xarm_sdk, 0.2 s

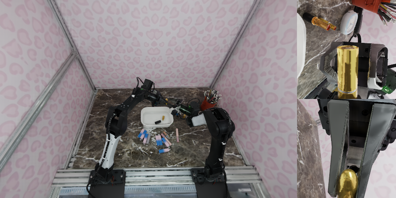R 448 -97 168, 54 84 5, 32 -26 91, 39. L 421 -73 188, -10 -89 -43, 28 -45 85, 16. Camera -113 63 883, 63 -1 -77, -2 -100 1
right.set_servo_cartesian([448.1, -96.8, 167.8, 86.8, -23.8, 148.8])
right.set_gripper_position(355)
left.set_servo_cartesian([421.3, -72.9, 188.1, 117.1, 17.2, 2.0])
left.set_gripper_position(147)

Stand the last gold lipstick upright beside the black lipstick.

right.set_servo_cartesian([454.2, -89.9, 163.9, 88.3, -24.9, 146.7])
right.set_gripper_position(359)
left.set_servo_cartesian([421.3, -72.9, 184.9, 117.3, 17.5, 2.0])
left.set_gripper_position(0)
